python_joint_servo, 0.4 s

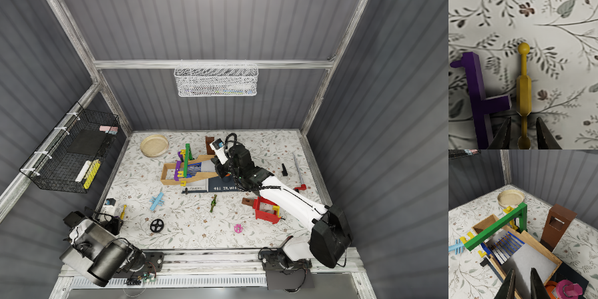R joints 37 80 62 -6 -5 -3, 340 -15 259, 64 64 -42, 70 -71 -1, 16. L joints 60 67 24 -32 24 57, 156 439 19, 47 -1 -88, 0 -100 1, 25. Camera -119 -55 894, 63 0 -78, -1 -100 -1
right.servo_j([0.645, 1.392, 1.077, -0.104, -0.093, -0.051])
right.gripper.move(0.016)
left.servo_j([1.052, 1.163, 0.418, -0.567, 0.422, 0.995])
left.gripper.move(0.025)

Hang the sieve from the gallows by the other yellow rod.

right.gripper.move(0.015)
left.servo_j([1.052, 1.169, 0.398, -0.532, 0.419, 0.985])
